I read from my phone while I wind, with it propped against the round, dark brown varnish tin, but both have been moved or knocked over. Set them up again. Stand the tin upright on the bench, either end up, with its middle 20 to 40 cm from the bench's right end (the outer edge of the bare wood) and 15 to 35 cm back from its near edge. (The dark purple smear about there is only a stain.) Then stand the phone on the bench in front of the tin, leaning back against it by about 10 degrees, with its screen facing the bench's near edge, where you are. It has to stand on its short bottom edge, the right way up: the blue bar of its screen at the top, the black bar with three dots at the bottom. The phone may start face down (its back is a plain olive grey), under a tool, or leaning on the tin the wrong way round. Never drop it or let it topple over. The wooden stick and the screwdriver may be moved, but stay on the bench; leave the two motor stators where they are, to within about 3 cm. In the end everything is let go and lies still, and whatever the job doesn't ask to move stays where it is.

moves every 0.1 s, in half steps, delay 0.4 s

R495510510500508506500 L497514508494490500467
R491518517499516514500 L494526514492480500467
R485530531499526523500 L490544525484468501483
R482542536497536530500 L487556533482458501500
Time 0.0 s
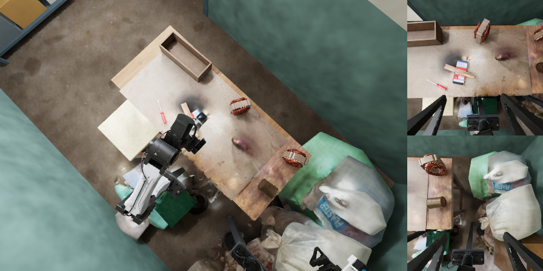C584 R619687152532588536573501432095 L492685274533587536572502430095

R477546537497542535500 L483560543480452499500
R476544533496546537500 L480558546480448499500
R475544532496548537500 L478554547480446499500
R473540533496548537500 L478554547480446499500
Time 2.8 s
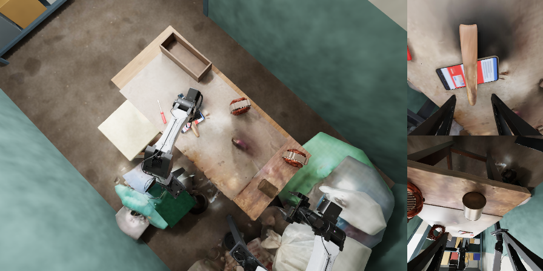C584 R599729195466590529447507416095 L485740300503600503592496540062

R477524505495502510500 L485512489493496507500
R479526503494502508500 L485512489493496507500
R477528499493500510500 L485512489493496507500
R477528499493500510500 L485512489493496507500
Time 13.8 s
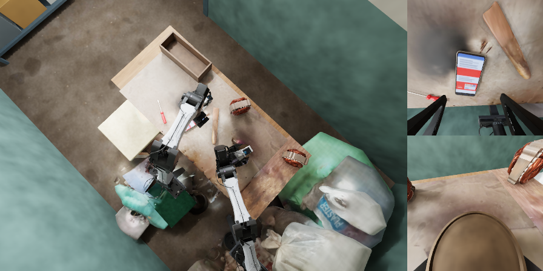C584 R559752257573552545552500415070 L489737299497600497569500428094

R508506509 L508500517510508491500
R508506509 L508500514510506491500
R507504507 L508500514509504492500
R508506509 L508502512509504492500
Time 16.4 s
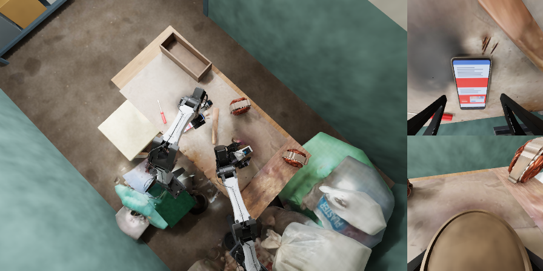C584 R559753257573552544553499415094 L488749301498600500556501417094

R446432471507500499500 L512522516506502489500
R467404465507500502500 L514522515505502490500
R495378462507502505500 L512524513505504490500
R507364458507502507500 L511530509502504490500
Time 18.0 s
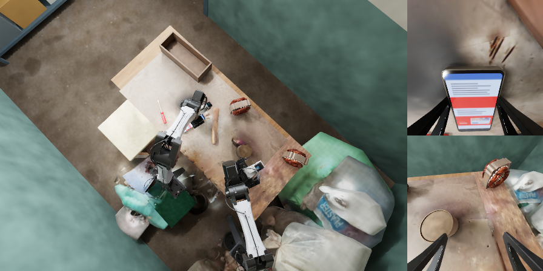C584 R565729235566565537555492417094 L488759302499600500556501417076

R557434456494506500500 L512502508502502493490
R550432457496506498500 L512502508502502493490
R535438470 L511474506502502493490
R523442484 L511444506503502492490
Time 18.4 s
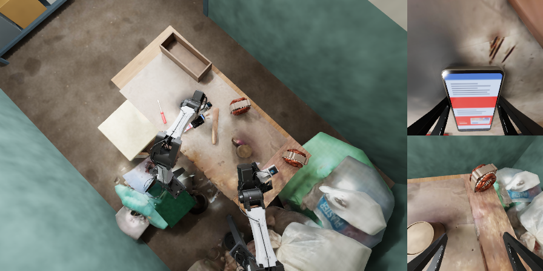C584 R576723228565569530552488416094 L488759302499600500556501417077

R514444495510500499500 L517416506509502483490
R511446500513500499500 L518390505519500477490
R513446502513500499500 L517388504521500475490
R513444502514500498500 L526382493531498469490
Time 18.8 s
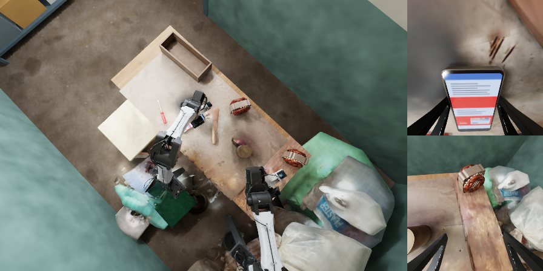C584 R582721223566572523550481415094 L488758301499600500556501417077

R513444502514500498500 L536392477533496462490
R514444503516502496500 L532420476525498468490
R514444503516502496500 L549424477528496466490
R514446503514502498500 L566424480536496462490
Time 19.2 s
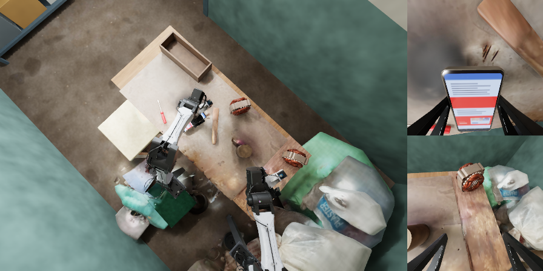C584 R582721222565573522551480416094 L490749302507600506557501418077

R514446503514502498500 L565432479533496465490
R514446503514502498500 L570426476534494460490
R514446503516502496500 L576424482537492458490
R514448503516502496500 L572430477536492459490
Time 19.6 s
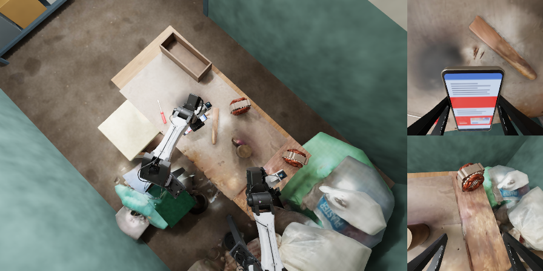C584 R582721222565573522551480416094 L492740296517597515558502419077

R513452505514502498500 L579430474537494458490
R513458505511502498500 L583426475539492456490
R513464505511502498500 L582428476539490456490
R511468503510502496500 L582424476540488455490
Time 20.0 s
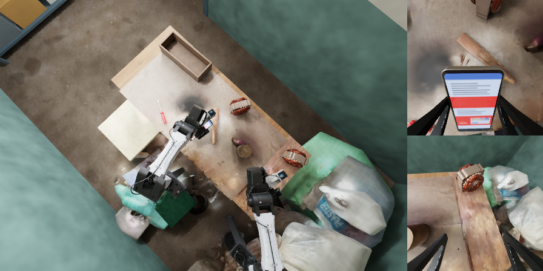C584 R582719222565572523551481416094 L501736286530592526560503420077

R510470502509502498500 L579422479542486454490
R510470502509502498500 L582420476543486452490
R510470502509502498500 L582416476542484451490
R510470502509500498500 L582412479542482448490
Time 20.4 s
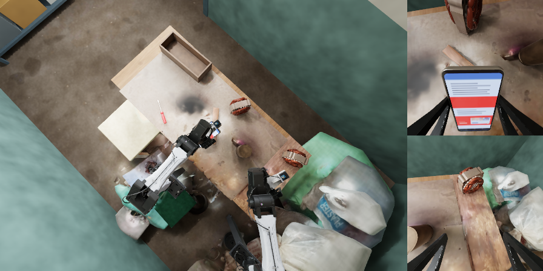C584 R582718222565572524551483415094 L510734278540585533560503420077

R510470502509500498500 L580408478540480446490
R508472503509500498500 L561410498535480452490
R507474502507502496500 L558404495533480450490
R507478502506502497500 L560400488535480446490
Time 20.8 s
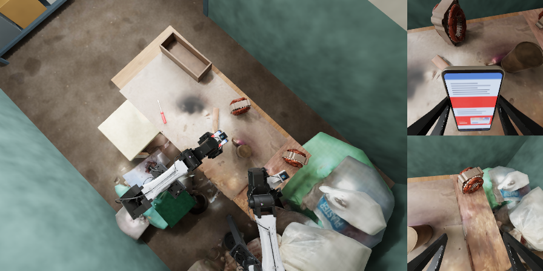C584 R582718222565572524551483415094 L520733267550576542560505420077

R507478502506502497500 L568400473535482443490
R508478503507502496500 L555408482528486450490
R507482502506502497500 L551406488528482447490
R507482502506500497500 L553408484528480445490
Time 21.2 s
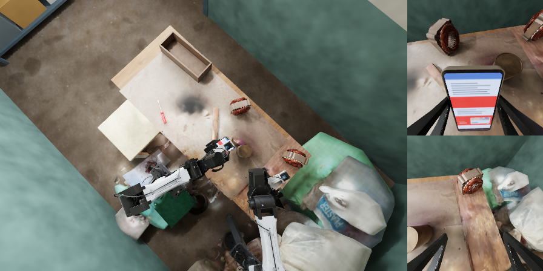C584 R583717222565572525551483415094 L528731260556565551562507422077

R507482502506502497500 L556412470528480445490
R507482502506502497500 L561422466528484442490
R507482502506502497500 L555424482525480439490
R507482502506500497500 L547430492522480441490
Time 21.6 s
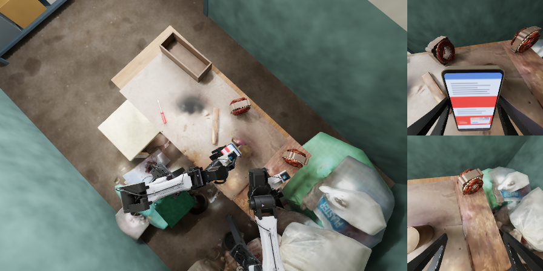C584 R583716222565572525551483415094 L537726252563550559564509424077

R507482502506500497500 L537424499518482446490
R507482502506502497500 L527424508513484450490
R506484500506502497500 L518430516509486456490
R506484500 L512442516507490463490
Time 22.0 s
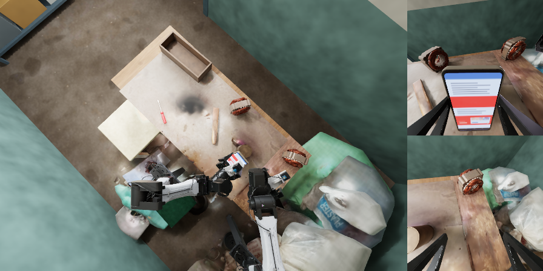C584 R583716222565572525551483415094 L545728244568538563565510424077

R507484502 L511450515505492471490
R506484500 L509454510504494472490
R506484500 L511456512505494473490
R507484499 L509458513505494473490
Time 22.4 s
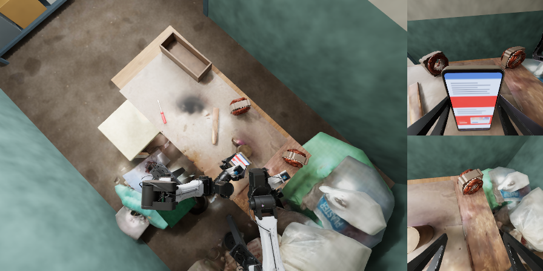C584 R583716222565572525551483415094 L549728244568527568569506428077

R506484500 L507456513504494475490
R506484500 L504450513504494475490
R507484499 L505444512504494475490
R507484499 L504446510504494475490
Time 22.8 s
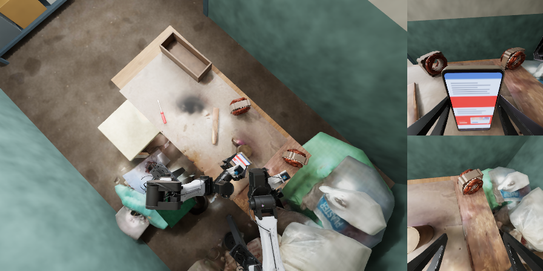C584 R583716222565572525551483415094 L550730244569526568569505428077

R507484499 L504448510504494478490
R506484500 L504448510504494478490
R507484499 L504450510504494478490
R507484499 L504450510504494478490
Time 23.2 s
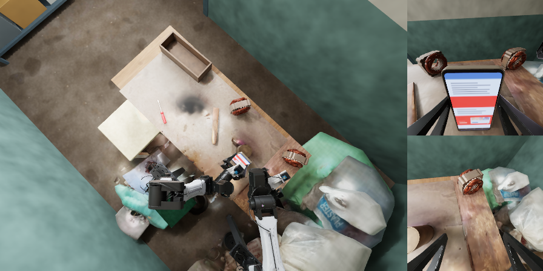C584 R583716222565572525551483415094 L550730244569525568569505428077

R507484499 L502448509504494478490
R507484499 L502448509504494478490
R507484499 L502448509504494478490
R506486500 L501448510504494478490
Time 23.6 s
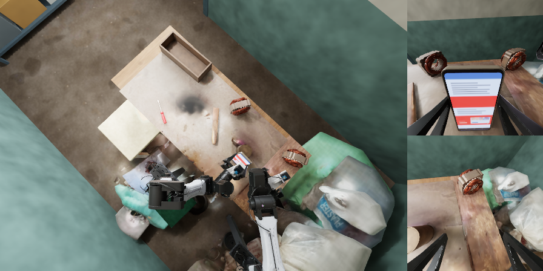C584 R583716222565572525551483415094 L550730244569525568569504428077

R504490502 L502448509504494478490
R503496503 L502448509504494478490
L501448510504494478490
L502448509504494478490
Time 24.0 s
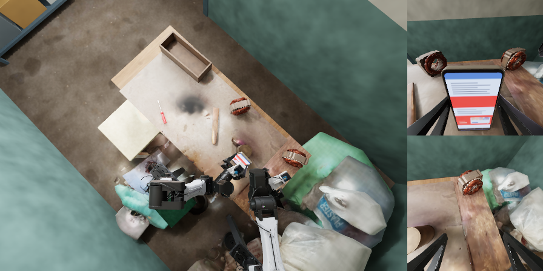C584 R583714222565571526550485415094 L550730244569525568569504428077

R503500503 L502448509504494478490
L502448509504494478490
L502448509504494478490
R500500500 L500500500500500500490
L500500500
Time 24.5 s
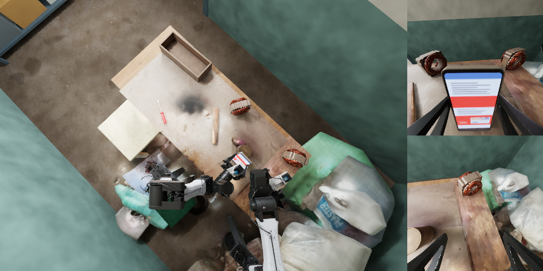C584 R583714222566571526550485415094 L550730244569525568569504428077

hold
L501496499
L503492500
L504490499500500494490
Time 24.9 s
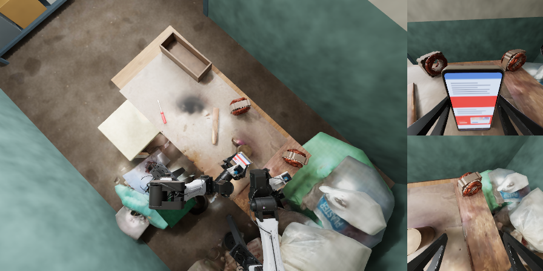C584 R583714222566571526550485415094 L550730245569525568570505428077

L504488499499500493490
L504488499499500493490
L504488499499500493490
L504488499499500493490
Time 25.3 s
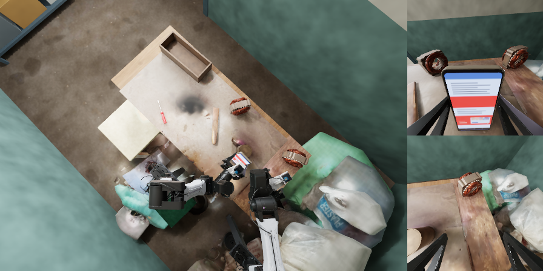C584 R584714222566570526550485415094 L550731245568526568570506428077

L504488499499500493490
L504488499499500493490
L504488499500500494490
L504488499500500494490
L504490499
L503490500
L503492500
L504490504500500492490
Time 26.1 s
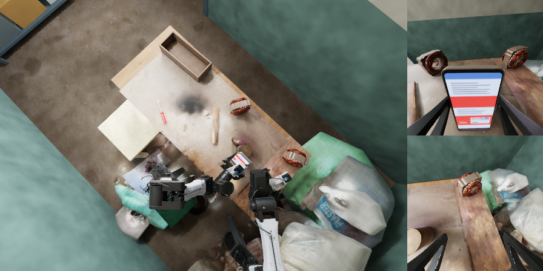C584 R584714222566570526550485415094 L550731245568526568570506428077

L507488510500500489490
L508486517500498489490
L508488520500498489490
L509496516501500486490
L511502512502502485490
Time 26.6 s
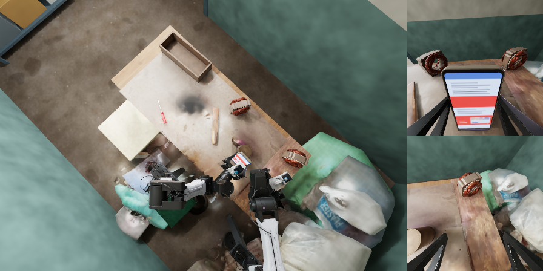C584 R584714222566570526550485415094 L550730245569524569570504429077

L510510505500504489490
L507510502502504493490
L507504499502504493490
L506506500502504493490
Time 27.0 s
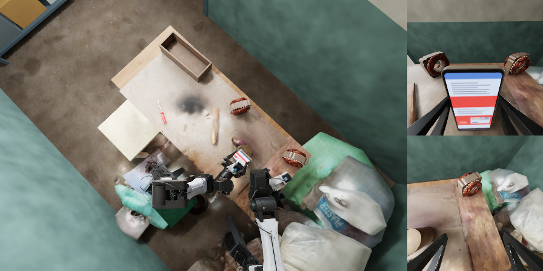C584 R584714222566570526550485415094 L551730248568520571572500431077

L504508499
L503510500
L503514500
L501516499
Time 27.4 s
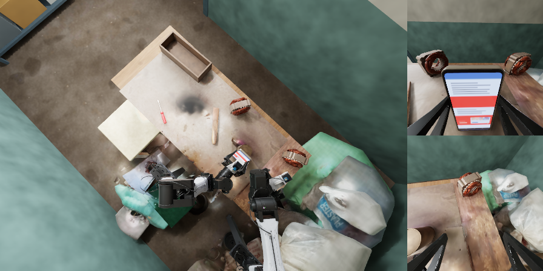C584 R584714222566570526550485415094 L551733248568519571572499431077

L500516500
L500516500500504506490
L499514499498504507490
L497510500497502508490
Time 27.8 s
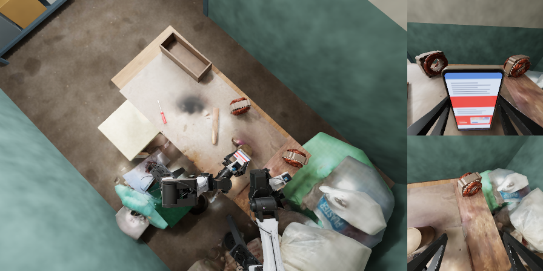C584 R584714222566570526550485415094 L552732248569516571572496431077

L497512500497502508490
L497512500497504508490
L497512500498502507490
L499512499498504507490
L497512500498502507490
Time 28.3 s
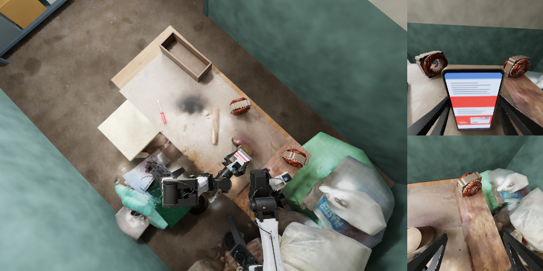C584 R584714222566570526550485415094 L552732248569516571572496431077

L497512500498502507490
L497512500498502507490
L499512499498502507490
L497512500498502507490
L497510500498502507490
L497512500498502507490
L499512499498502507490
L497510500498502507490
L499512499498504507519
L501512499497504508519
L501512499497504508517
L500510497498502507500
L503492500500502506500
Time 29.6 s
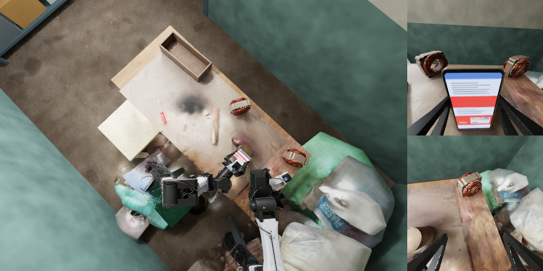C584 R584714222566570526550485415094 L552732248569516571572496431077

L506476500
L507460502
L510452505
L510454505498504504500
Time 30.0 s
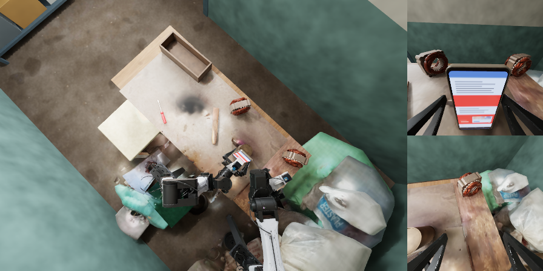C584 R584714222566570526550485415094 L551733249569517571572498431094

L510462505500504508500
L508466503498504510500
L510464505500504511500
L503464503500508511500
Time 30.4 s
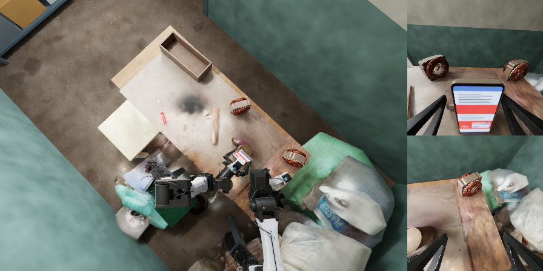C584 R584714222566570526550485415094 L552725250568515571573495431094

L496464501500510511500
L468476492500512511500
L444486484502514511500
L441502481501512513500
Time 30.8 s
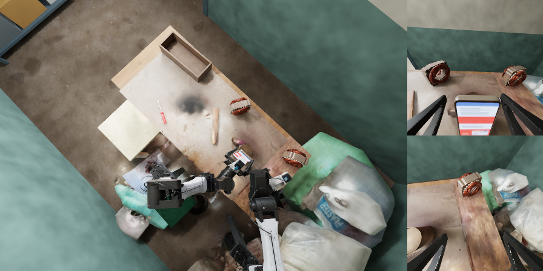C584 R584714222566570526550485415094 L553718251568515571573495431094

L452508468501508516500
L469506458501506516500
L472504452501504516500
L470508462501502516500
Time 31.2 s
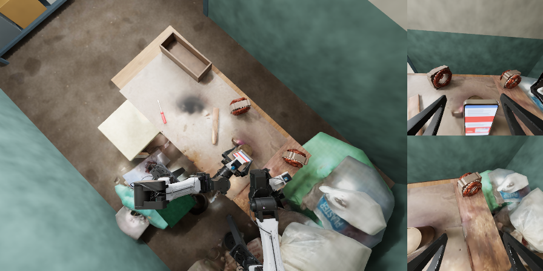C584 R584714222566570526550485415094 L545710250571513569570494429094

L479500465499494514500
L489490456497488514500
L497492464498490513500
L496490487498490507500
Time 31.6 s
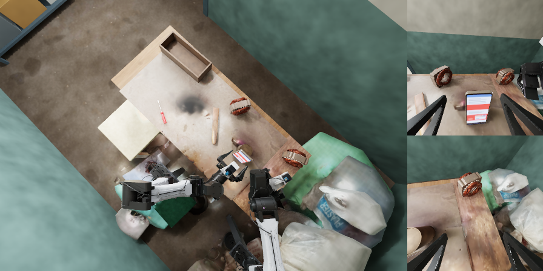C584 R584714222566570526550485415094 L542707244573514566568495426094

L490510507500490508500
L491516508501492510500
L494512505500496508500
L497510503500498508500
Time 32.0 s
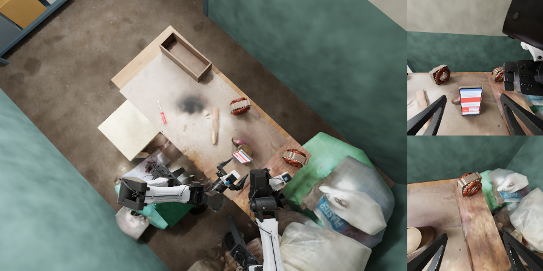C584 R584714222566570526550485415094 L542703236572516567569495427094

L499510501500498508500
L499508501501498507500
L499506501501498507500
L499504501501498507500
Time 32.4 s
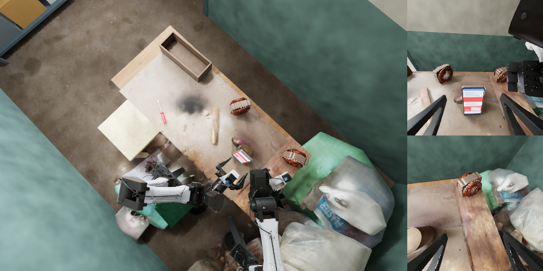C584 R584714222566570526550485415094 L541704237570517569570496429094

L500504500500500506500
L500504500
hold
hold
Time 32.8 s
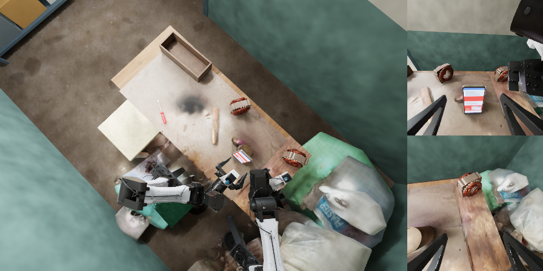C584 R584714222566570526550485415094 L541705237570517569571496429094

hold
hold
hold
hold
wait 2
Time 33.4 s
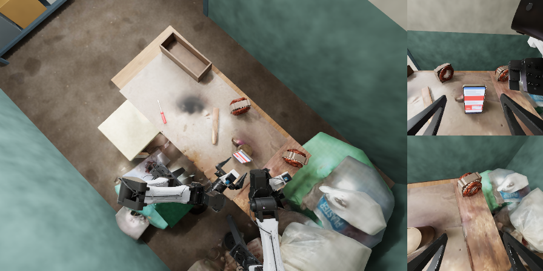C584 R584714222566570526550485415094 L540705237570518569571497430094

hold
hold
hold
hold
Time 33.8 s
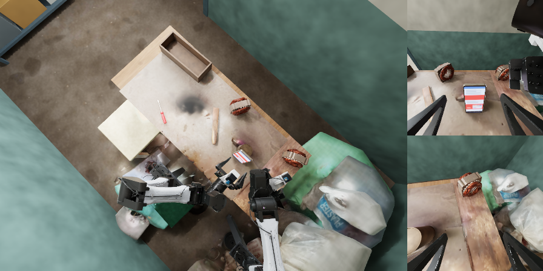C584 R584714222566570526550485415094 L540705237569519569571498430094

hold
hold
hold
hold
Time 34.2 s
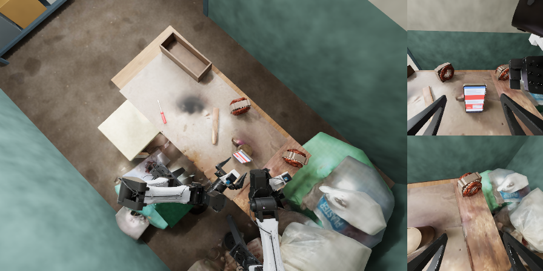C584 R584714222566570526550485415094 L540705237569519569571498430094

hold
hold
hold
hold
